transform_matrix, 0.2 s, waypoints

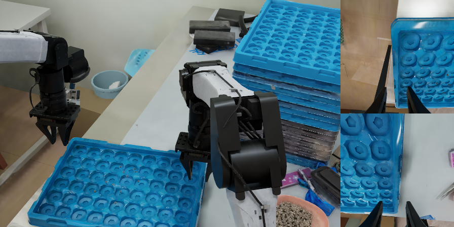R 344 -99 82, -14 -3 -99, 15 -99 1, 35. L 334 259 84, -13 -1 -99, 15 -99 -1, 30. Camera -246 -252 727, 74 28 -61, 35 -94 0
right matrix: 0.978 0.151 -0.142 0.344 0.149 -0.988 -0.027 -0.099 -0.144 0.005 -0.990 0.082; gripper: 0.035
left matrix: 0.981 0.147 -0.127 0.334 0.146 -0.989 -0.010 0.259 -0.127 -0.009 -0.992 0.084; gripper: 0.030

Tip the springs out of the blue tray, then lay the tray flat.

right matrix: 0.978 0.149 -0.148 0.343 0.146 -0.989 -0.029 -0.099 -0.151 0.007 -0.989 0.082; gripper: 0.034
left matrix: 0.979 0.145 -0.142 0.330 0.145 -0.989 -0.010 0.259 -0.142 -0.011 -0.990 0.084
